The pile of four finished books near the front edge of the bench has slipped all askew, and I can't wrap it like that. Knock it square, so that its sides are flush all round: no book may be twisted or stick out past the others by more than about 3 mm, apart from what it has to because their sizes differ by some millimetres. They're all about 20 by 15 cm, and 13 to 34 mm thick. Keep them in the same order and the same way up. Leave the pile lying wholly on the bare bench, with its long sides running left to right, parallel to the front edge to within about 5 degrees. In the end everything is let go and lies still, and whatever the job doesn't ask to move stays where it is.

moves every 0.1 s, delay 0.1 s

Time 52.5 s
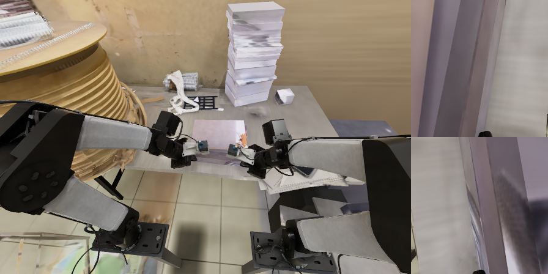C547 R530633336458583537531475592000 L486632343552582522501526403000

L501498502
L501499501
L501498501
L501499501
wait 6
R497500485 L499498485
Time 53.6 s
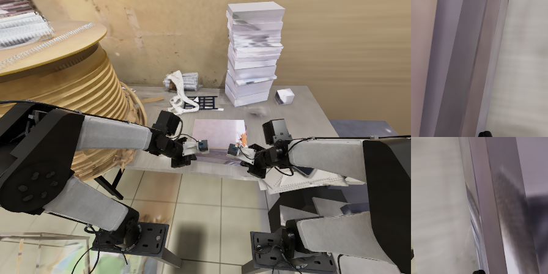C547 R530633336458583537532475591000 L486632343552582524502526404000

R495499471 L498498470
R502490459497500501514 L489487460497501499514
R508486449489499502510 L481482452491502500510
R519481448480499503527 L472477448480504501527
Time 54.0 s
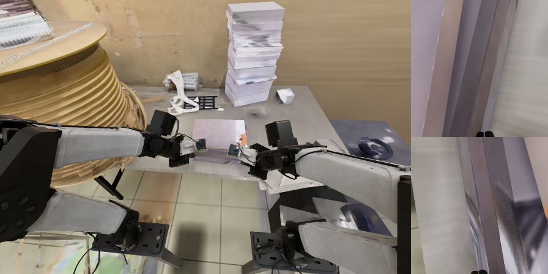C547 R532623332460579547535466587015 L483622343553577535507537407016

R525476446473497504519 L465475447473505502519
R521472454473496507529 L468476449469505500529
R514475455474495511519 L476481446468505496519
R506482457477498517528 L483488444469503490528
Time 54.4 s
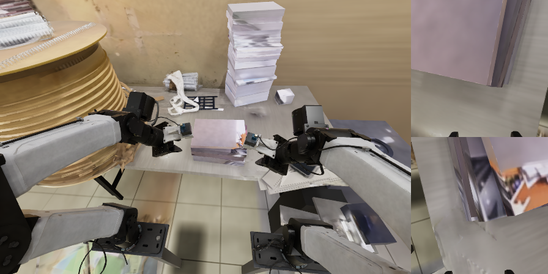C547 R543611330462582542540473588047 L471609344550580534512532406048

R503485460479502521519 L488489447470499484519
R498485468485506524525 L495490454474495480525
R493484476490508526516 L503488461478493476516
R490486482494510527521 L509490468483492474521
